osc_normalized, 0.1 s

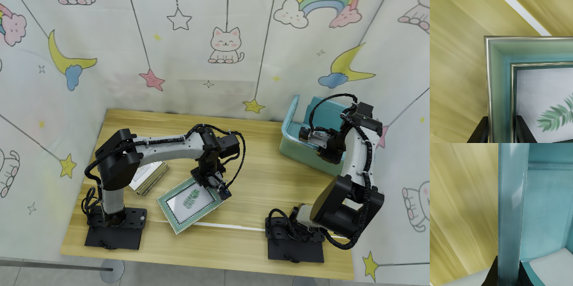R 239 -381 151, 19 11 -98, 92 -37 13, 13. L 121 -6 79, -24 -5 -97, -60 79 11, 27. Camera -162 -40 955, 46 3 -89, 7 -100 1

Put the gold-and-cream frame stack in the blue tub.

[0.000, 0.000, 0.000, 0.000, 0.000, 0.000, 1.00, 0.037, 0.028, 0.038, -0.011, -0.004, 0.040, 1.00]
